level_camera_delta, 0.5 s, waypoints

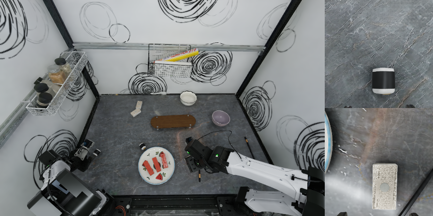R 164 714 242, -16 94 31, 92 3 40, 60. L -383 733 279, 13 73 67, 89 22 -41, 50. Camera 800, 1 77 64, 100 -1 0

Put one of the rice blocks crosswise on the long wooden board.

R506508499500500497499 L508500499504503496500
